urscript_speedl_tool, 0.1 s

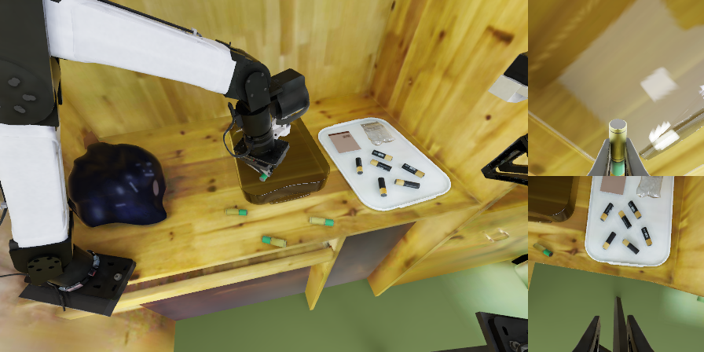R 303 242 206, -17 87 46, 94 0 35, 26. L -24 393 360, 6 99 11, 86 0 -51, 14. Camera 439, -6 75 66, 100 7 0

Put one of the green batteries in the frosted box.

speedl(in_tool([0.000, 0.000, 0.000, 0.00, 0.00, 0.00]), a=5) # right
rq_move(183) # right
speedl(in_tool([0.001, -0.004, 0.024, 0.00, 0.00, 0.00]), a=5) # left
rq_move(255) # left
